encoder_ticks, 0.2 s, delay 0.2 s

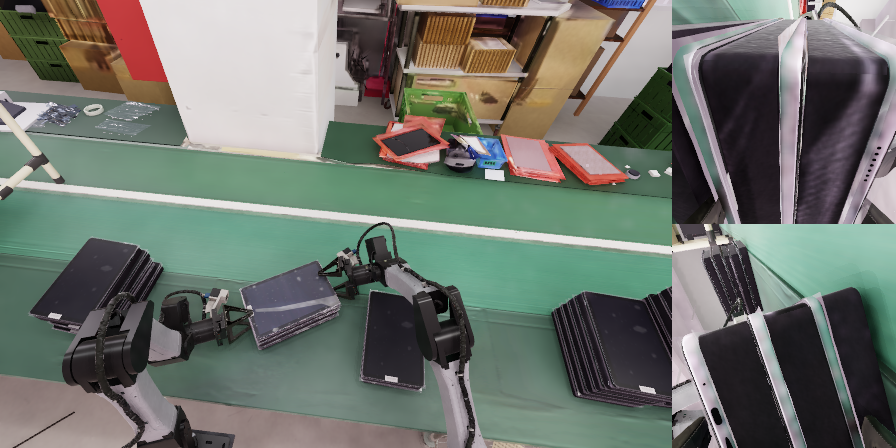R joints 22 142 105 -21 -69 43, 434 33 72, -18 94 -30, -11 -32 -94, 91. L joints 18 105 23 38 79 -44, 296 233 70, 44 -89 -14, 3 -14 99, 74. Camera -42 -14 890, 66 4 -75, 10 -99 3
2295,3668,3242,1810,1259,2536,91,2253,3245,2307,2480,2944,1542,74

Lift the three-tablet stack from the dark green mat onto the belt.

2288,3684,3237,1841,1257,2533,90,2260,3242,2323,2431,2938,1549,89
